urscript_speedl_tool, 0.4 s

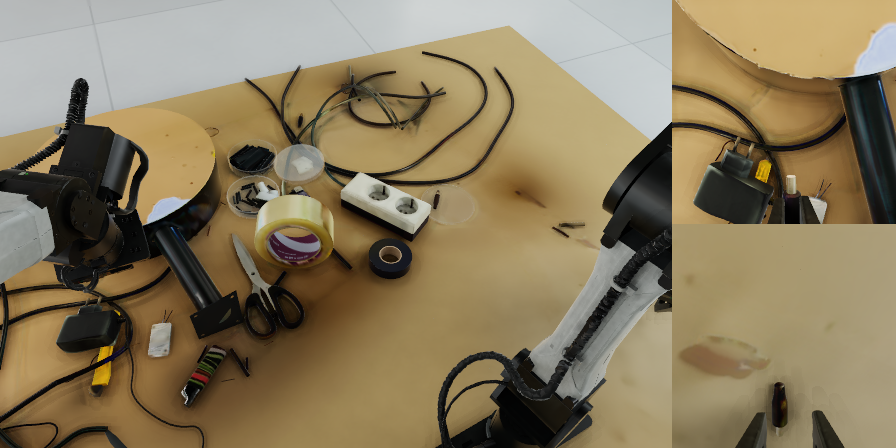R 457 660 446, 7 99 13, 89 0 -45, 26. L -290 566 446, -21 86 46, 92 2 39, 9. Camera 691, 1 75 67, 100 -1 0

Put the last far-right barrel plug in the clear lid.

speedl(in_tool([0.002, 0.002, 0.001, 0.00, 0.01, 0.00]), a=5) # right
rq_move(183) # right
speedl(in_tool([-0.146, 0.244, -0.093, -0.24, -0.01, 0.44]), a=5) # left
rq_move(240) # left
